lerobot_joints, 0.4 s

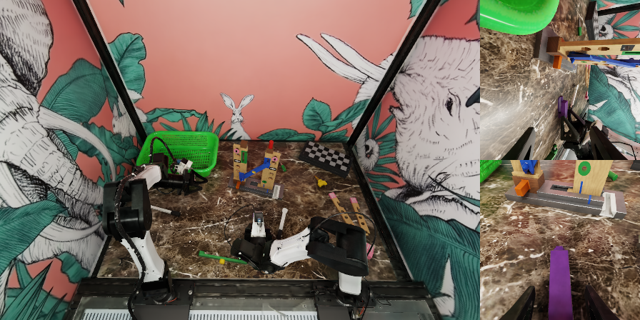R joints 74 110 44 4 57 57, 233 -18 33, 87 0 -49, 0 -100 0, 50. L joints 9 107 69 -43 61 -6, 372 209 129, 19 -86 -47, 3 -47 88, 55. Camera -122 54 879, 64 0 -77, 1 -100 1
{"right_j1.pos": 74.0, "right_j2.pos": 109.8, "right_j3.pos": 44.1, "right_j4.pos": 4.0, "right_j5.pos": 56.5, "right_j6.pos": 57.5, "right_grip.pos": 53, "left_j1.pos": 8.7, "left_j2.pos": 107.3, "left_j3.pos": 69.3, "left_j4.pos": -42.5, "left_j5.pos": 61.5, "left_j6.pos": -6.4, "left_grip.pos": 59}

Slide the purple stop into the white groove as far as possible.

{"right_j1.pos": 73.8, "right_j2.pos": 110.2, "right_j3.pos": 42.9, "right_j4.pos": 5.6, "right_j5.pos": 55.4, "right_j6.pos": 56.1, "right_grip.pos": 53, "left_j1.pos": 8.7, "left_j2.pos": 107.3, "left_j3.pos": 69.3, "left_j4.pos": -42.5, "left_j5.pos": 61.5, "left_j6.pos": -6.4, "left_grip.pos": 60}
